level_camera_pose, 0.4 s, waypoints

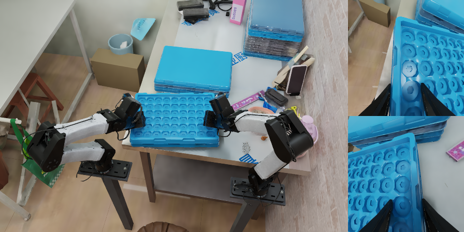R 156 1027 763, -21 76 61, 96 27 -2, 58. L -168 1028 764, 22 75 62, 96 -28 0, 57. Camera 1088, -1 79 61, 100 1 0
R539757441479576561596527498058 L458757441522575562596472500057

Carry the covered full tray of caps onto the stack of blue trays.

R539752443479572566596529499048 L458753444522571566596471499047
